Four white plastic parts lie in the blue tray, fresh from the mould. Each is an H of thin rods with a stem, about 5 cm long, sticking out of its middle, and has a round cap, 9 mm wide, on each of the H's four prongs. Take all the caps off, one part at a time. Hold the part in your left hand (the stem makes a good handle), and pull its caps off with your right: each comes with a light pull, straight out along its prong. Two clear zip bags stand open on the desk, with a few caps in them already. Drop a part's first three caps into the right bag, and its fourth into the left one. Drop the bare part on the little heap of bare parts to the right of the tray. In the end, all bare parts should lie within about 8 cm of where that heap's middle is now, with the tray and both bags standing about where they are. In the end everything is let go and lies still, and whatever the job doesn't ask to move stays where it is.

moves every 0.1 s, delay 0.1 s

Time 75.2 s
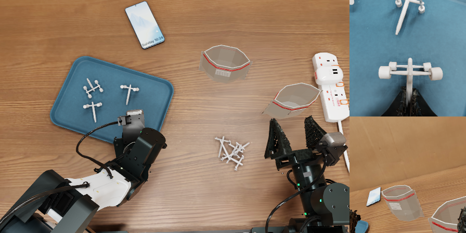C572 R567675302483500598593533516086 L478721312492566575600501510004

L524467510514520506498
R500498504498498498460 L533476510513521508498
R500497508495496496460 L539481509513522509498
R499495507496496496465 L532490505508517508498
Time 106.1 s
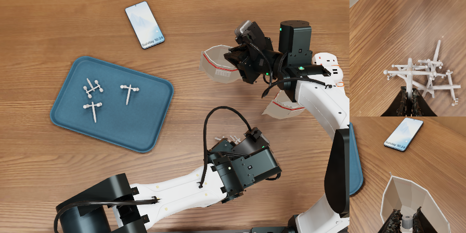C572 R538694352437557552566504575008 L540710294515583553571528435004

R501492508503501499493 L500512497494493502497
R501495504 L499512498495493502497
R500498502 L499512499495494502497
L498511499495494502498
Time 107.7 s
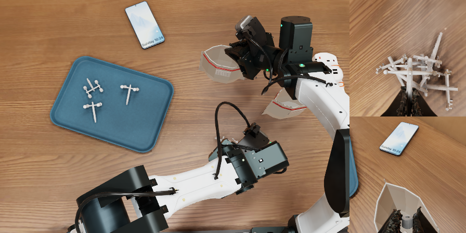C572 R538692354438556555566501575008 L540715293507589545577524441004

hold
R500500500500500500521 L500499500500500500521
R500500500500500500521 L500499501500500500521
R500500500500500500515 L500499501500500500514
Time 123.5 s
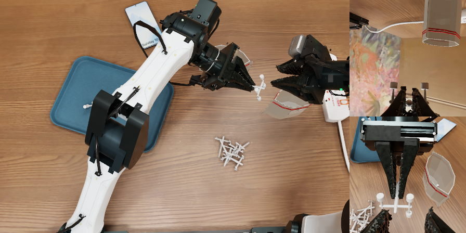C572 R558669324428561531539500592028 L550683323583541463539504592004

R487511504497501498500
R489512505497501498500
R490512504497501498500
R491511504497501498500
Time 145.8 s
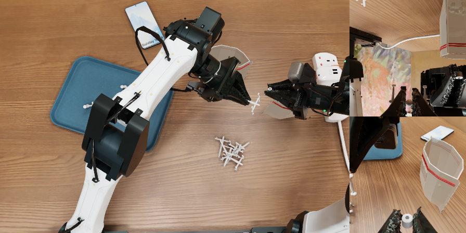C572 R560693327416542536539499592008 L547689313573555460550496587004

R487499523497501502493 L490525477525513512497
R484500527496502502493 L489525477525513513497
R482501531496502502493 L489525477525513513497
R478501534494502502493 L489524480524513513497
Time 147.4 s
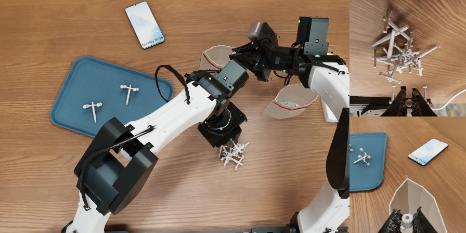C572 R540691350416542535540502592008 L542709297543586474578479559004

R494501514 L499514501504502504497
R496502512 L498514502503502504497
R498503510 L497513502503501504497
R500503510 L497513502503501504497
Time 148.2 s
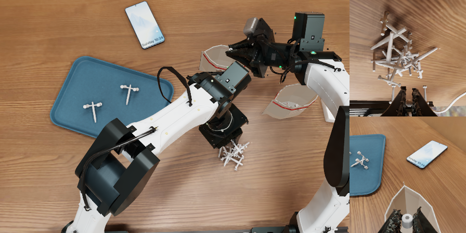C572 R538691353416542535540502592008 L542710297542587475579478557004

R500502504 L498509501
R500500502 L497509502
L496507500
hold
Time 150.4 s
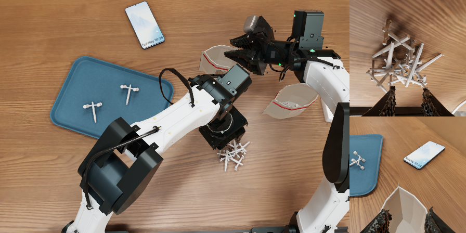C572 R538691354417542536540501592028 L541711297540589477580479556024

L495458507515506501500
L497459510516507501500
L486468516518507501500
L474479520519508502500
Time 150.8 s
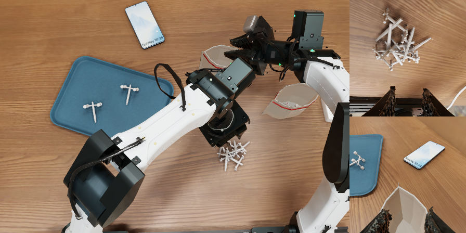C572 R538691354417542536540501592028 L540698298540591486582471549024

L466487519518508504500
L458496522517507506500
L455501524517508506500
L453504525518508506500
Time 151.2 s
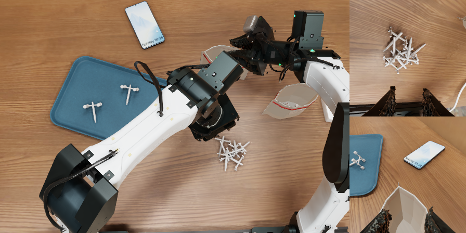C572 R538691354417542536540501592028 L531693302539592497585465540024

L467504519514507505500
L467506518515508506500
L464509519517508507500
L462510518515507508500
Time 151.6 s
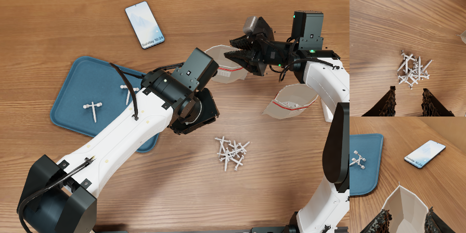C572 R538691354417542536540502592028 L520693308538592510587460528024

L460511520518508510500
L459515521521509511500
L467514514515507510500
L465515514515507512500
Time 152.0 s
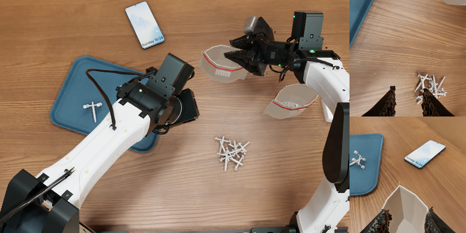C572 R538691354417542536540502592028 L509695313535590525590460515024

L463517518519508511500
L467515514515506511500
L464518513514506513500
L465520516517507513500
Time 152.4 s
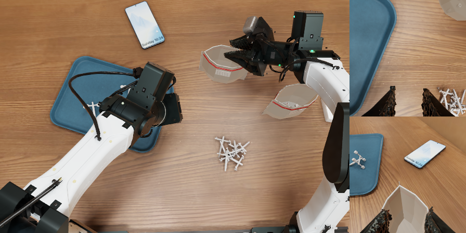C572 R538691354417542536540502592028 L502698317533586538593463503024

L467519513513506512500
L465523511512506514500
L464524514515506514500
L466523511513505513500
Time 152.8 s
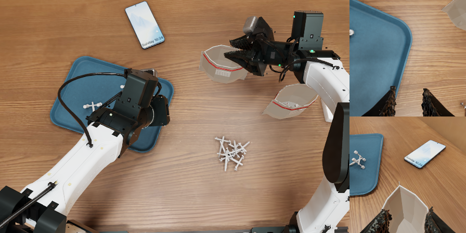C572 R538691354417542536540502592028 L493703322530580552595469492024

L464527509512505515500
L466526511513505514500
L466527510511504514500
L469529506508504514500
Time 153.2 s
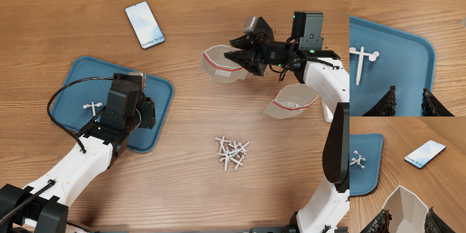C572 R538691354417542536540502592028 L484708326527571565596479484024

L473530504505504514500
L476530502503503512500
L480527502502502511500
L483524501501502509500
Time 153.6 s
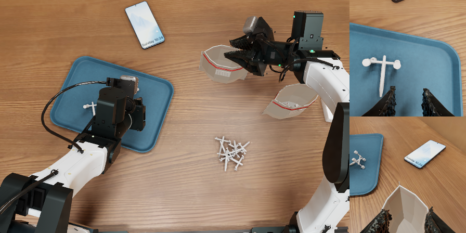C572 R538691354417542536540502592028 L478713329523566571597488479024

L485522500500502508500
L486520499500501507500
L487520499500501507500
L487520499499501506500
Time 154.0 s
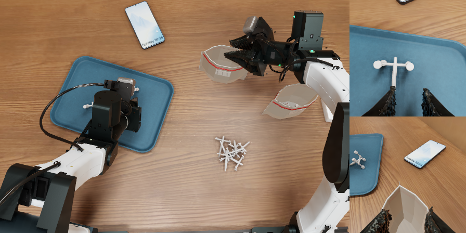C572 R538691354417542536540502592028 L476715330522564574597492478024

L487521499499501506500
L489519498498501505500
L493517496497501505500
L495514496497500504500
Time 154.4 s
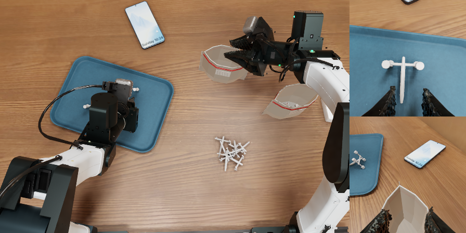C572 R538691354417542536540502592028 L473716331520563575597495477024

L495513497497500503500
L495513497497500503500
L495513497497500503500
L495511497497500503500
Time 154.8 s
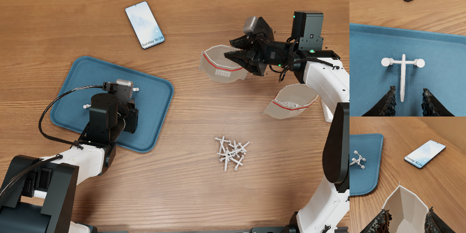C572 R538691354417542536540502592028 L473718330520564574597497477024

L496506499
L498503500
L499502500
hold
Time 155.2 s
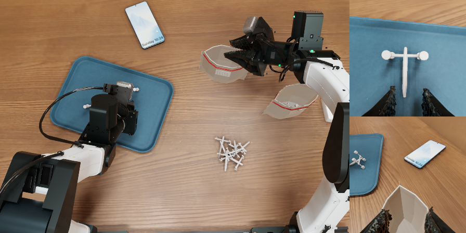C572 R538691354417542536540502592028 L472720330520565573597498476024

hold
hold
L500504505501499501500
L500507509503499501500
L500508511503499502500
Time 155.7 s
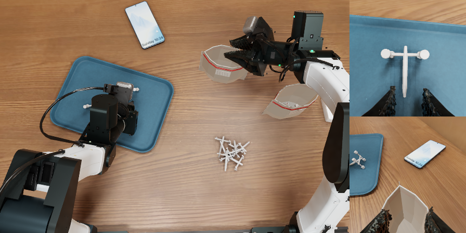C572 R538691354417542536540502592028 L472721331519565574597498476024

L501504508502499502500
L501501509502499502500
L503497512504499501500
L504497514503500501500
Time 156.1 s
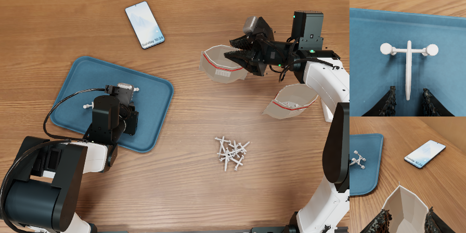C572 R538691354417542536540502592028 L472725331517565574597500477024

L505498514
L505500513
L504500510
L503500506
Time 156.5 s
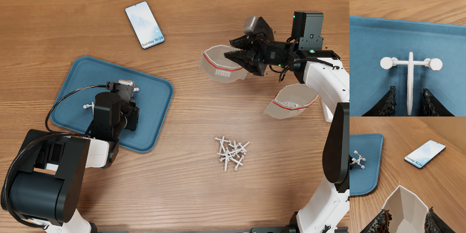C572 R538691354417542536540502592028 L472725335517564575597500478024

L503500504
L503500503
L503500503
L503500503
L502500503
L502500502
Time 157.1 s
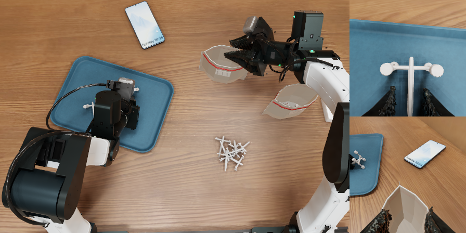C572 R538691354417542536540502592028 L472725336517564575598500478024

hold
hold
hold
hold
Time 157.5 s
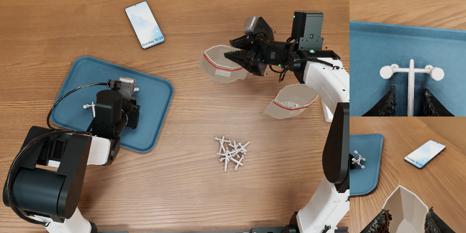C572 R538691354417542536540502592028 L472725336516564576598501478024

hold
L501500499500500499476
L501500499500500499476
L500500499500500499494
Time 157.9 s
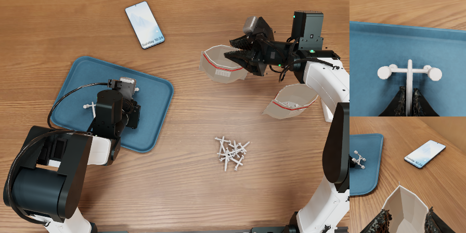C572 R538691354417542536540502592028 L473725336516564575597501478004

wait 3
L499493499500503499498
L500487499500506499498
L503475499501512499498
L504463502503517498498
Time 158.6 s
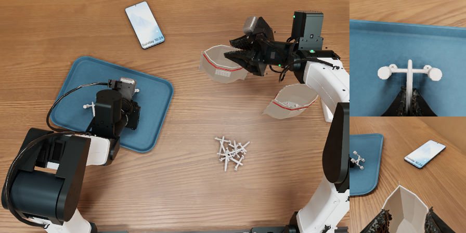C572 R538691354417542536540502592028 L473724334519567572597500474004

L516456505506522497498
L529450510509526496498
L541454508509528496498
L546460506509528496498
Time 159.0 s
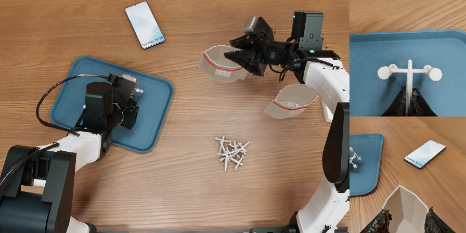C572 R538691354417542536540502592028 L478717333536567565589497455004

L536467505508521496498
L539468503508521496498
L541469501507522496498
L536471502507519497498
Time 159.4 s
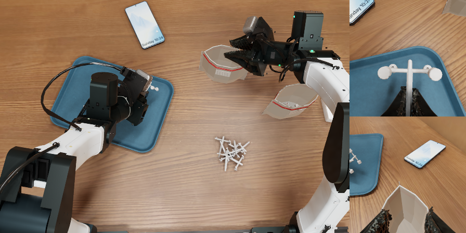C572 R538691354417542536540502592028 L489711333551565557578495437004

L537471502507520496498
L540474500505522496498
L535477501505518497498
L537477500505520496498
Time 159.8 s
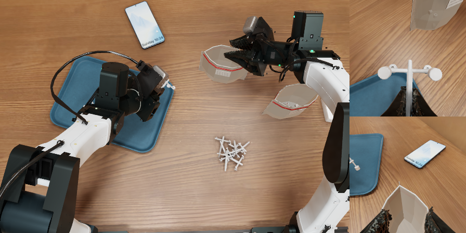C572 R538691354417542536540502592028 L500706333562562548564495424004

L540478498504521497498
L534480499504518497498
R505493498500499499500 L536477499505520496498
R509487496499498497500 L539476498504522496498
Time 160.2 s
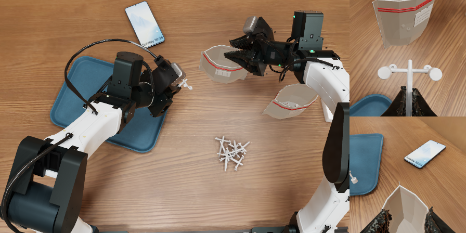C572 R538692353417543535540504592028 L509703332570561536550494414004

R509483499502498497500 L534478499505519496498
R516468501508496495500 L536476498506520495498
R526460495508496494500 L538477497505521495498
R526463499511496494500 L534479498505518495498
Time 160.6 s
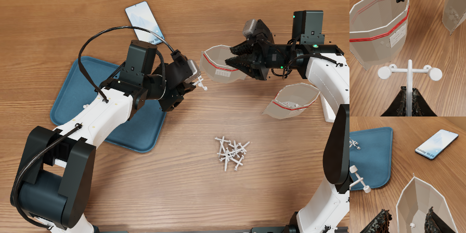C572 R540690347417549526537514592028 L520699332577560522533493406004

R527463497513495494500 L533478497505519495498
R526466489510493494500 L532478496504519495498
R528468486510492494500 L534478498505519494498
R528467486513491495500 L538476497505521494498
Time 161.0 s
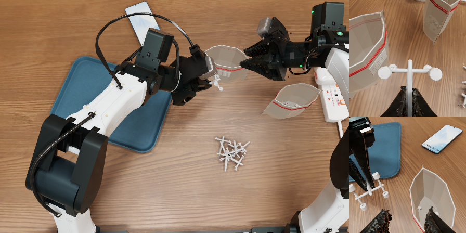C572 R548682341418554521533514593028 L529695331581558509516493402004

R525470485513491495500 L538477496504522494498
R520475487513492496500 L535477497506519494498
R516480492513493497500 L530479497506517493498
R513485494511495498500 L525480496505515494498
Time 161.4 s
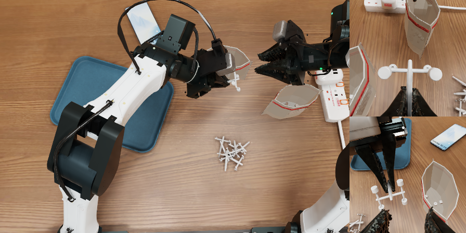C572 R553677335418555517527509596028 L539692330582557494498492400004

R512488496509496498500 L522482498504513494498
R511488497508497499500 L519484498504511494498
R510489498507498499500 L516486498504510495498
R508489501507499499500 L514487497503509495498
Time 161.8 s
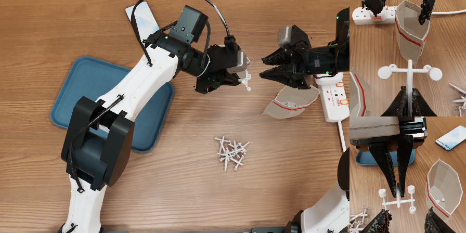C572 R555676332418555515523507597028 L544690330582556487489493401004

R507488503506500499500 L514487498503508495498
R506489503505500500500 L513487497502508495498
R506489503505500500500 L513487497502507495498
R506490504505500500500 L511488498502506495498
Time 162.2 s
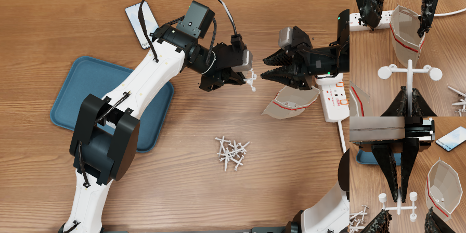C572 R555676332418555516522506597028 L547688330582555483483494402004

R505491503504501500500 L509490498502505496498
R503494502 L506491498501504496498
R501496501 L505492498501503496498
R500498501 L505492497501503496498
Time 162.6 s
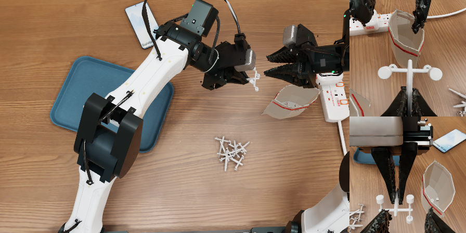C572 R557674333419555518523502597028 L548688330581555481480495402004

L504492497501503496498
L504492498501502497498
L503494499
L502497499
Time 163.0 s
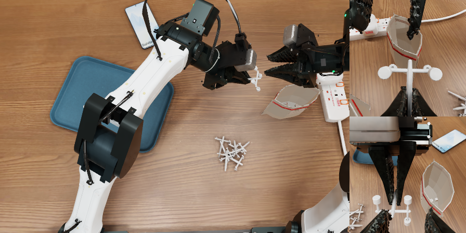C572 R557674333419555518523502597028 L549686329583553480478497402004

hold
hold
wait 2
R493504501
R488506502
